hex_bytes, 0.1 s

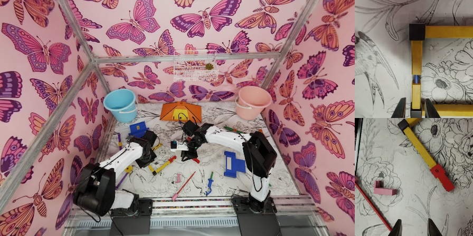R 17 777 343, -48 84 -24, -10 22 97, 26. L -187 809 330, -9 99 10, 77 1 64, 20. Camera 872, -1 78 63, 100 2 0

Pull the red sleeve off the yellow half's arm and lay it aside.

82C85680E839832731B73800800800800800800C85
